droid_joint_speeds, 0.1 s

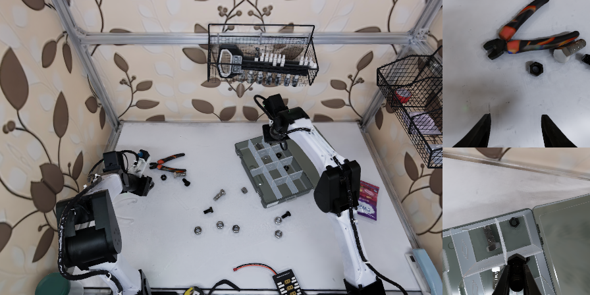R joints 22 143 140 -61 14 12, 557 -127 115, 50 -6 -87, 8 -99 12, 13. L joints 16 97 55 -21 19 32, 384 361 55, 52 -19 -83, -35 -94 0, 54. Camera -121 64 881, 63 2 -78, 1 -100 -1

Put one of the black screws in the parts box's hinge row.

[-0.03, 0.04, -0.04, 0.05, 0.01, -0.05, 1.00, 0.00, 0.00, 0.00, 0.00, 0.00, 0.00, 0.42]
